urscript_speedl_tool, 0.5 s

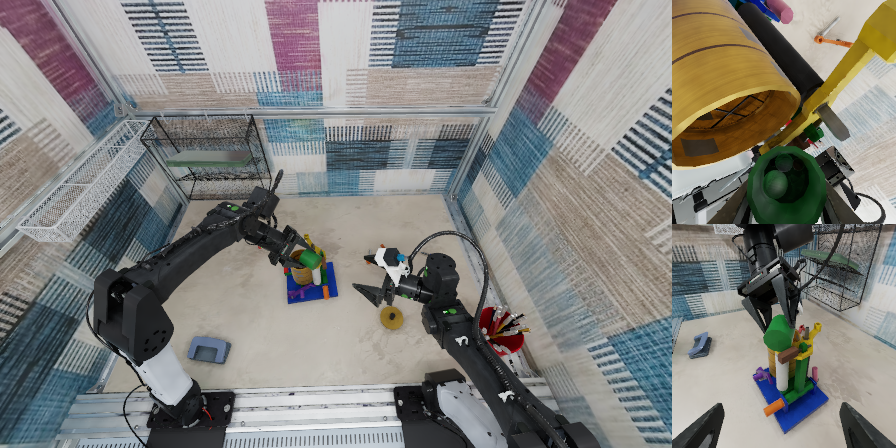R 62 573 304, -90 15 40, 41 2 91, 82. L -83 596 360, 76 64 -9, 52 -53 67, 43. Camera 794, -1 78 62, 100 1 0

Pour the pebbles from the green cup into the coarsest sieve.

speedl(in_tool([0.000, 0.000, 0.000, 0.00, 0.00, 0.00]), a=5) # right
rq_move(25) # right
speedl(in_tool([0.005, 0.003, -0.008, -0.11, -0.26, -0.11]), a=5) # left
rq_move(255) # left
